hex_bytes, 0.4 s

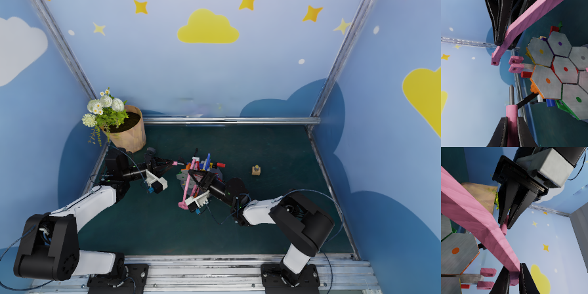R -102 654 413, -84 -12 52, -3 -96 -27, 8. L -189 662 459, 89 17 42, -7 97 -24, 12. Camera 889, 0 77 63, 100 0 0

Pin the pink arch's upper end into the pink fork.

7F77FD802800800800FFF800800800800800800FFF
